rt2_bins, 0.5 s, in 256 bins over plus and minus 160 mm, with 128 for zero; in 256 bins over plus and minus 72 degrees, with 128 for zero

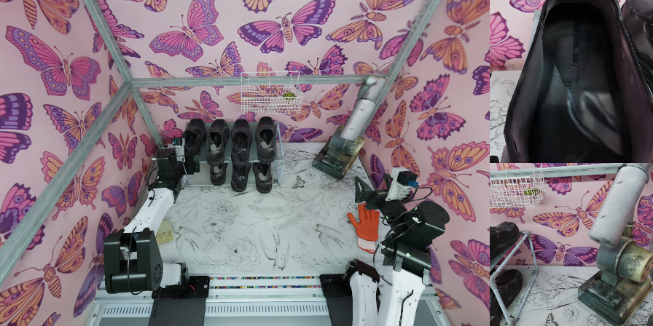R 233 -326 351, 99 10 -4, 9 -99 -3, 92. L 436 312 236, 91 -4 -40, -4 -100 -1, 92. Camera -127 65 868, 64 0 -77, -1 -100 -1

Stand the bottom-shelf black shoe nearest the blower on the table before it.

0 128 128 128 128 128 128 0 71 60 115 137 116 132 0
